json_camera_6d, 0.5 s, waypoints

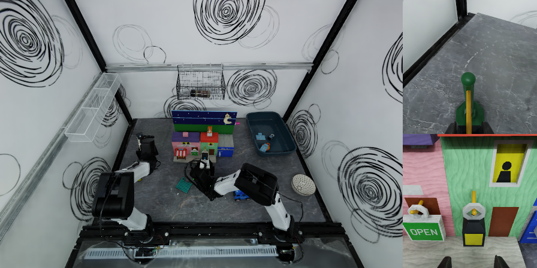R 19 148 933, 3 -58 81, 100 2 -2, 37. L -319 78 936, -43 -26 86, 87 -37 32, 20. Camera 890, 0 -64 -77
{"right": {"position": [0.019, 0.148, 0.933], "rotation": [0.004, -0.813, -0.582, 1.000, 0.020, -0.021], "gripper": 0.037}, "left": {"position": [-0.319, 0.078, 0.936], "rotation": [-0.239, -0.890, -0.389, 0.872, -0.373, 0.318], "gripper": 0.020}}

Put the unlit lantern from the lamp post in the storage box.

{"right": {"position": [0.019, 0.148, 0.933], "rotation": [0.004, -0.813, -0.582, 1.000, 0.020, -0.022], "gripper": 0.037}, "left": {"position": [-0.318, 0.079, 0.930], "rotation": [-0.239, -0.891, -0.386, 0.871, -0.372, 0.320], "gripper": 0.000}}
